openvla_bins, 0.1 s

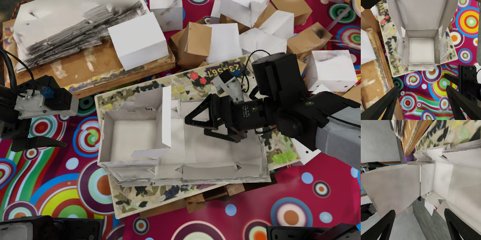R 44 13 492, -85 20 48, 52 29 80, 92. L -244 5 458, 49 29 82, 2 94 -34, 92. Camera 615, -2 -34 -94

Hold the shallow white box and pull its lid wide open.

done
